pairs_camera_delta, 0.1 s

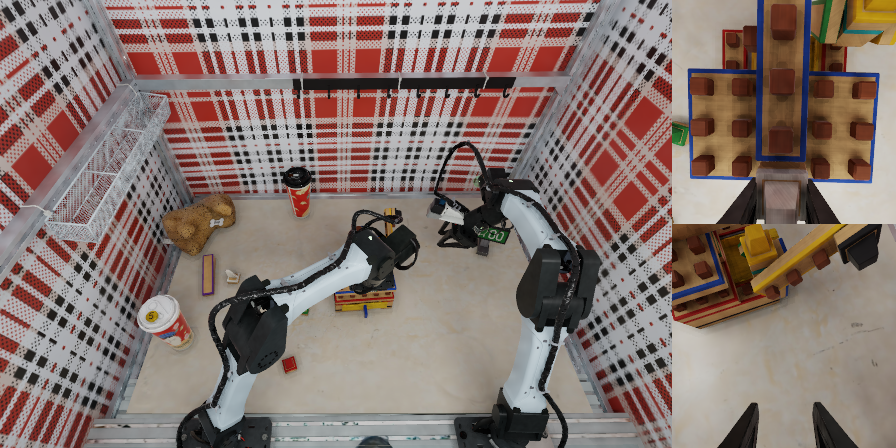R 288 38 928, -55 41 73, 26 -75 62, 39. L 78 142 858, -2 30 95, 100 -7 4, 31. Camera 899, -1 -64 -77

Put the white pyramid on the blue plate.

R: position x=+0 y=+0 z=+0 grip=-1 | L: position x=-1 y=+2 z=+7 rotation rx=-0.3 ry=-0.2 rz=+0.2 grip=-13
